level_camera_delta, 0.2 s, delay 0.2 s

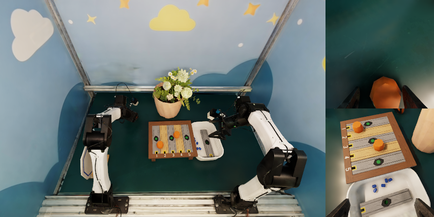R 263 683 439, -69 71 14, 20 1 98, 91. L -188 872 658, 30 81 50, 87 -2 -49, 58. Camera 890, 1 77 64, 100 -2 0

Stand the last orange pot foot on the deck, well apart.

R500500500500500500501 L502507497500500501460
